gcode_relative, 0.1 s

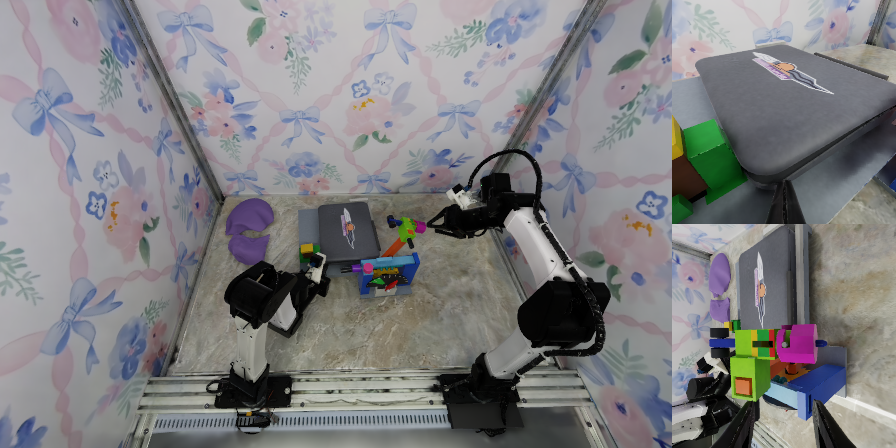R 383 -214 251, 33 64 -69, 5 -74 -67, 43. L 357 114 66, 85 -48 -24, -49 -87 0, 0. Camera -116 85 900, 62 -1 -78, -1 -100 0

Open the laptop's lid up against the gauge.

T1 G91 G1 X0.0 Y0.0 Z0.0 A0.0 B0.0 C0.0 S43.1
T2 G91 G1 X0.3 Y0.8 Z-0.1
